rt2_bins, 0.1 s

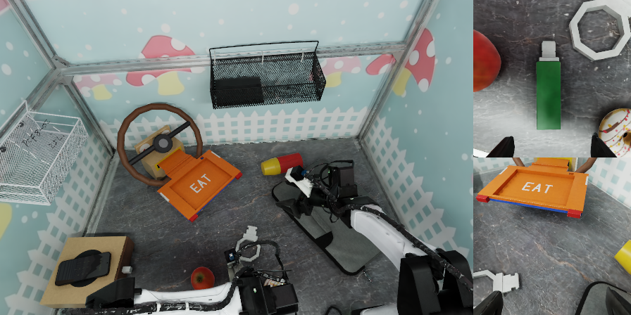R 366 -145 174, 43 79 -44, 88 -48 -1, 80. L 117 6 89, 41 9 -91, 29 -95 4, 61. Camera -50 1 861, 64 0 -77, -4 -100 -3

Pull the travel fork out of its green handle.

0 128 128 128 128 128 128 32 130 132 122 131 128 128 82
